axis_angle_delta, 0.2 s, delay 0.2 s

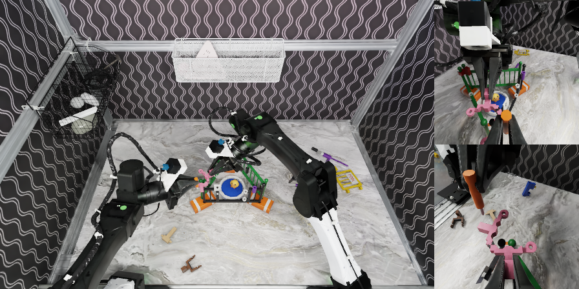R 336 79 189, -40 77 -49, 89 46 1, 10. L 269 132 235, 43 -87 -26, -90 -44 0, 9. Camera -125 56 891, 63 1 -78, 0 -100 -1

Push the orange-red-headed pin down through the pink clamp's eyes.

right position: 0.0 0.0 0.0; gripper: 0.0
left position: 0.9 0.0 -1.7; rotation: 0.98 0.03 0.17 1.9; gripper: 0.0
